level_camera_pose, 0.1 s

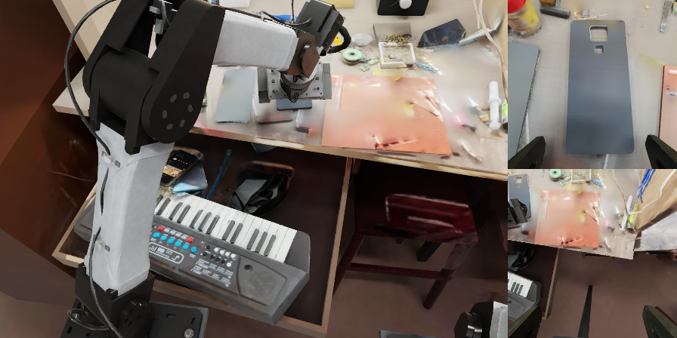R 305 244 316, 4 87 49, 100 1 -9, 92. L 41 515 568, -1 80 60, 100 1 1, 92. Camera 560, -6 81 58, 100 8 0
R576561329504587549600501491092 L510629392499580560600501501092

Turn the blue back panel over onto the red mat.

L511629398498581559600501501092
